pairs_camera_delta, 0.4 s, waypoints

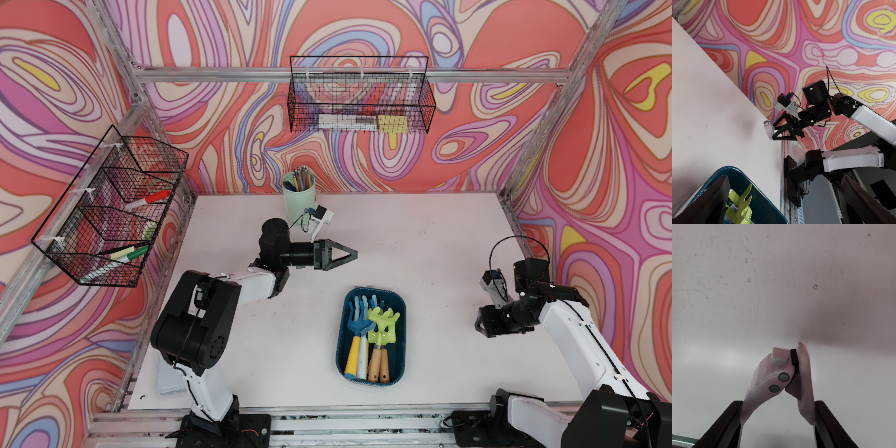R 376 247 823, -11 45 89, 99 -4 15, 50. L 37 71 796, 100 -1 2, 2 -1 -100, 81. Camera 887, 0 -63 -77

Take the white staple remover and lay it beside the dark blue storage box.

R: position x=+47 y=+52 z=+18 rotation rx=-16.9 ry=+1.8 rz=-9.7 grip=-7 | L: position x=+0 y=+0 z=+0 grip=+1
